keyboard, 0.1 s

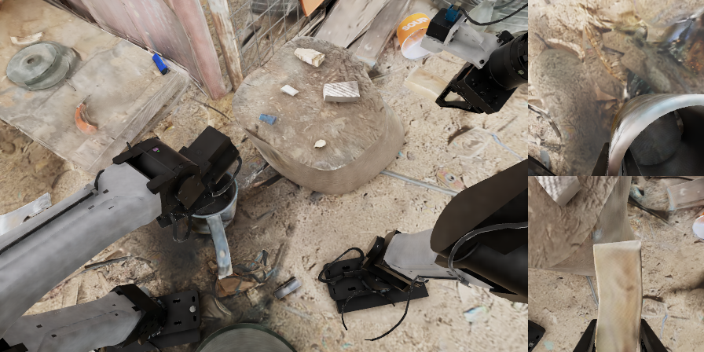R 289 395 313, -17 93 34, 67 -14 73, 37. L -199 537 180, -36 91 23, 83 19 53, 12. Camera 643, -5 92 40, 100 5 0

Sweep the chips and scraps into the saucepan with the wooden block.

R> a8 r1 w8 q2 x37 L> d5 f1 w1 e2 x12
